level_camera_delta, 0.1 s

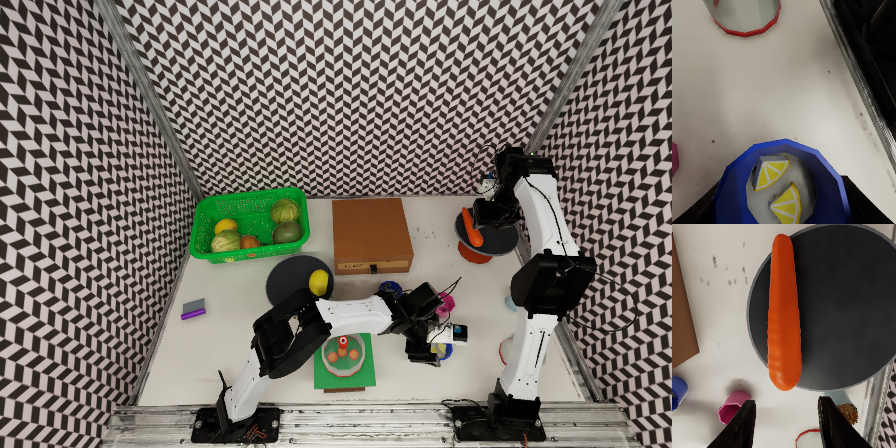R 397 693 556, -1 98 18, 100 1 -1, 44. L 240 835 273, 62 77 -15, -25 1 -97, 70. Camera 892, -1 77 63, 100 2 0

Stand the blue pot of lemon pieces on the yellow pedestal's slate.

R500500500500500500499 L499489498500500500459
